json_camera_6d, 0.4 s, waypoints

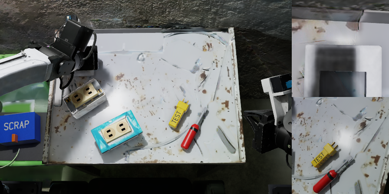R 223 40 677, -44 -32 84, 89 -22 39, 0. L -190 -120 930, 2 -20 98, 100 -3 -2, 70. Camera 1504, -3 -31 -95
{"right": {"position": [0.223, 0.040, 0.677], "rotation": [-0.063, -0.923, -0.381, 0.894, -0.222, 0.390], "gripper": 0.000}, "left": {"position": [-0.190, -0.120, 0.930], "rotation": [-0.039, -0.980, -0.196, 0.999, -0.035, -0.025], "gripper": 0.070}}

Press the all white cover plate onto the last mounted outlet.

{"right": {"position": [0.223, 0.040, 0.675], "rotation": [-0.060, -0.922, -0.382, 0.893, -0.220, 0.392], "gripper": 0.000}, "left": {"position": [-0.192, -0.129, 0.900], "rotation": [-0.036, -0.980, -0.195, 0.999, -0.032, -0.025], "gripper": 0.065}}
